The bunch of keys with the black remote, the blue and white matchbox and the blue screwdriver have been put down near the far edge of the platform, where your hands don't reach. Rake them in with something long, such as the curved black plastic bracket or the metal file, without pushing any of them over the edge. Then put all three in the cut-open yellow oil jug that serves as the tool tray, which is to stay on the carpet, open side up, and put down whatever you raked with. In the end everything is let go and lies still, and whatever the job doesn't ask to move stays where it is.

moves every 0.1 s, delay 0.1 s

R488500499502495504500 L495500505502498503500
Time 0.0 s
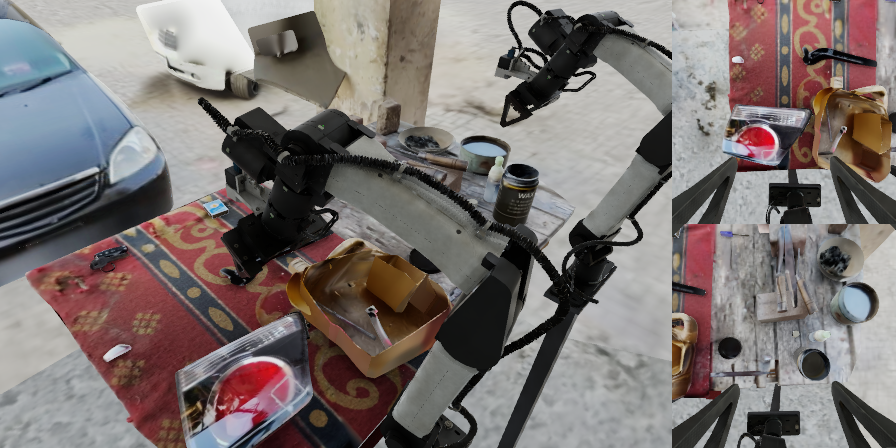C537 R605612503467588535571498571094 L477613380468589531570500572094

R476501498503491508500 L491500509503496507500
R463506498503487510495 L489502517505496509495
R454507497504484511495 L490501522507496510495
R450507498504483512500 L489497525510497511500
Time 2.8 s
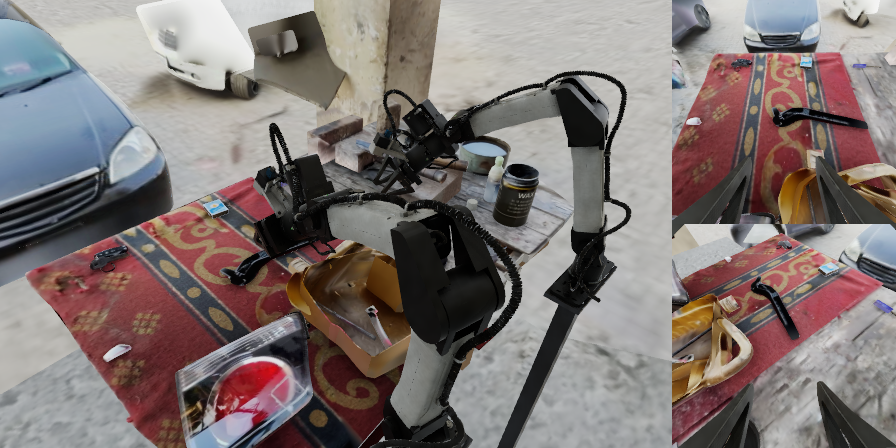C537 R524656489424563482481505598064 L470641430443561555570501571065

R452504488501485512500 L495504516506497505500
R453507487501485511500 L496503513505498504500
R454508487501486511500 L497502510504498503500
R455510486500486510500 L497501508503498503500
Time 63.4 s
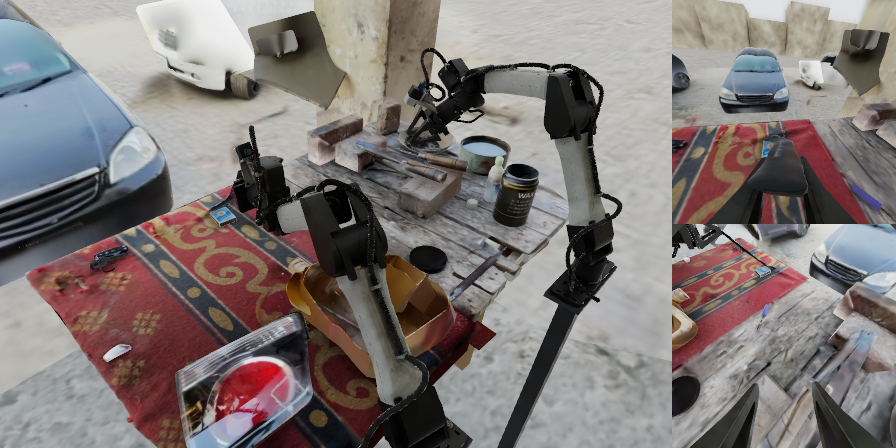C537 R551643539423564497496499600054 L447644484447517583583491555033

L535493464498499496490
L535494463499499497490
L526496473
L526498473
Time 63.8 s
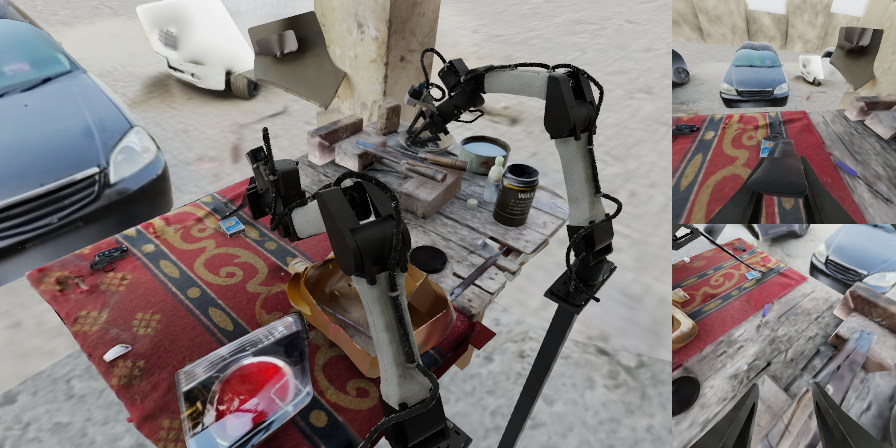C537 R551643539423564497496499600054 L457642472447521582583490555033

L528500470
L527500472
L529500471
L530501469500499499490
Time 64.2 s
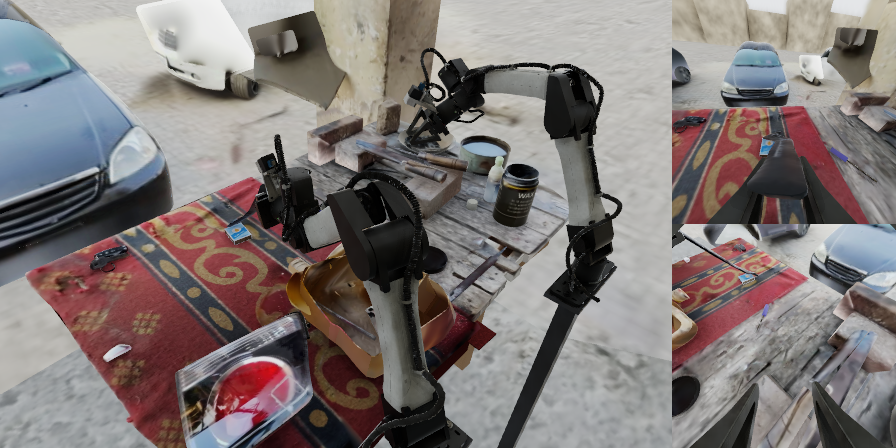C537 R551643539423564497496499600054 L463642465447521582583490555033

L527502472
L525496474501500501490
L522491477503500504490
L519483480507500507490
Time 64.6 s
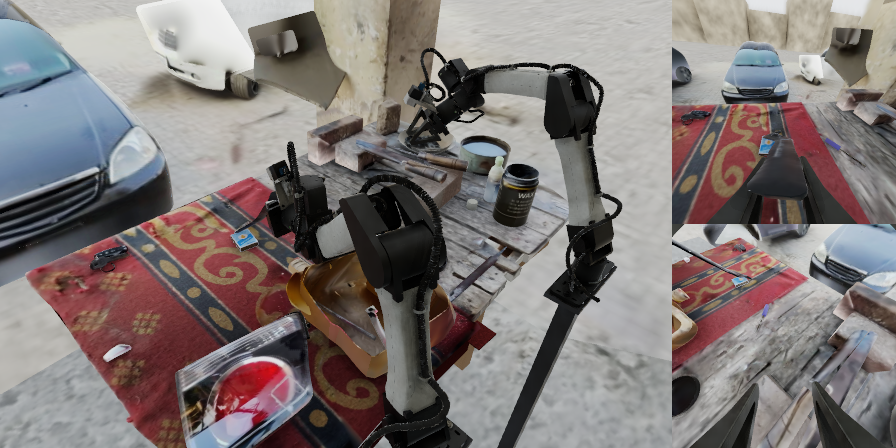C537 R551643539423564497496499600054 L469642458447521582583490555033

L516475485511500509490
L510471489512499509490
L508467490513498509490
L506471492511498508490
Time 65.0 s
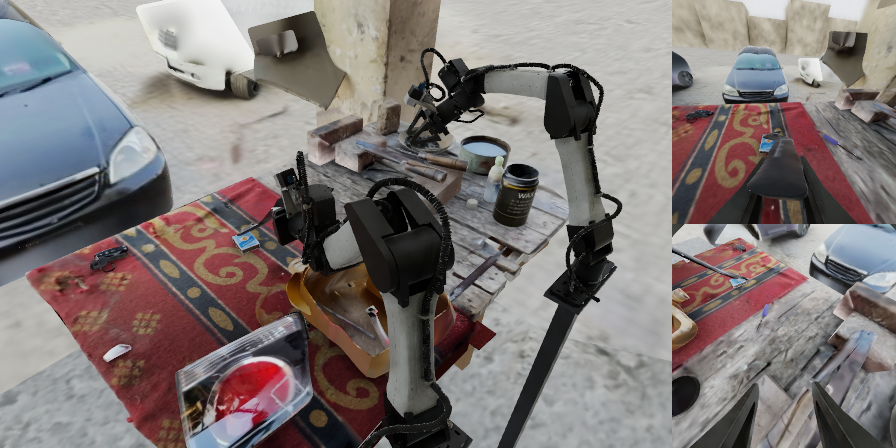C537 R551643539423564497496499600054 L472643455446517583583491555033

L506476493509499507490
L506480494507500506490
L504484496505500504490
L502487498504500503490
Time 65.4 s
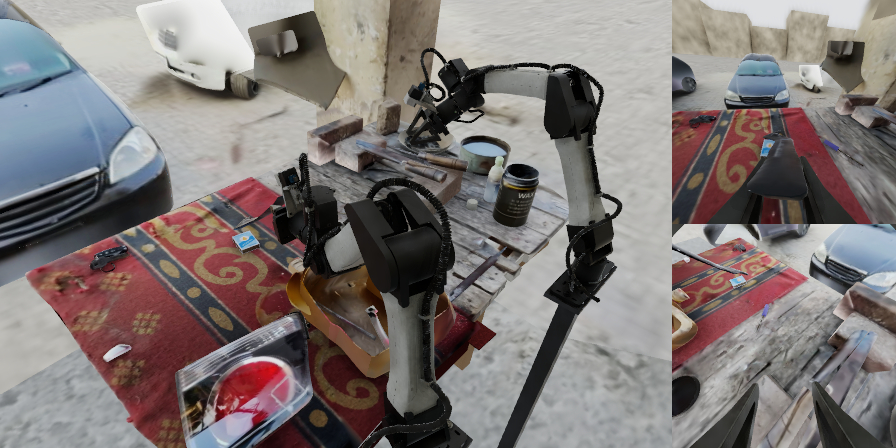C537 R551643539423564497496499600054 L472641454445513583583492556033

L500489499504500502490
L499490501504501502490
L500490502504501502490
L500489501504501502490
L500490502504501502490
L501490502504501502490
L501489502504501502490
L501490502504501502490
L501490502504501502490
L501490502504501502490
L501490502503501502490
L501490502504501502490
L501490502504501502490
L501490502504501502490
L501490502503501502490
L498488504504504503490
L495488506505507503490
L481492503504507503490
L470498500502506502490
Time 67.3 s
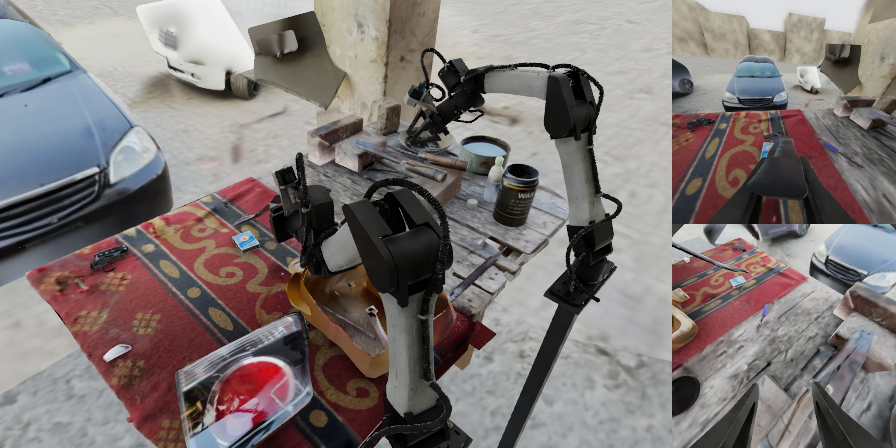C537 R551643539423564497496499600054 L469640455448511585584491553033

L468501498500505502490
L467501497500505501490
L469502497500505501490
L466504497499504500490
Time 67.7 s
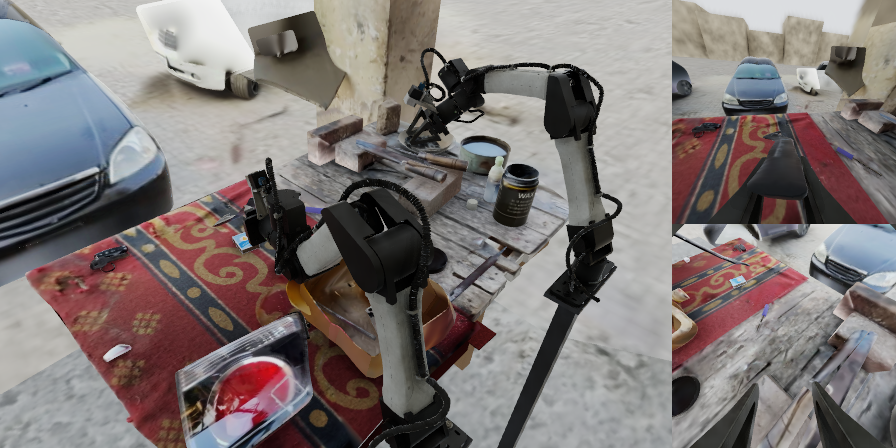C537 R551643539423564497496499600054 L455640452448509585585491552033

L478506499498504500490
L477507499498504500490
L474508498498504499490
L466509497498503499490
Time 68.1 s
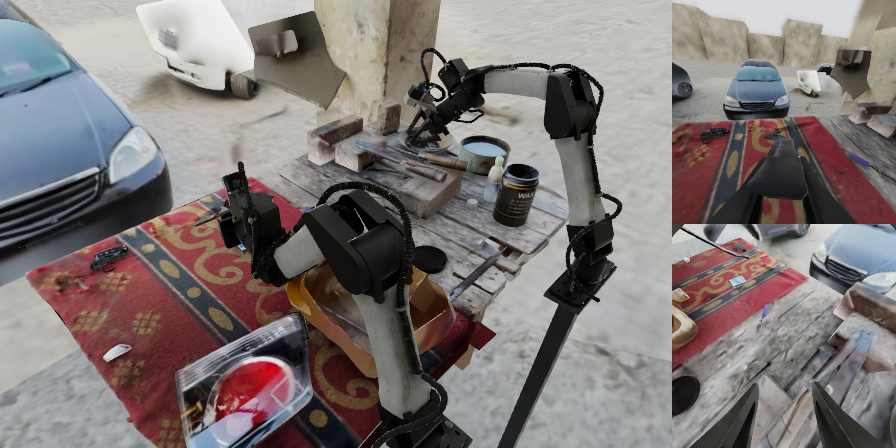C537 R551643539423564497496499600054 L445639451449508586585491551033

L473510496497502499490
L474511496497502498490
L473511498497503498490
L466511498498503498490
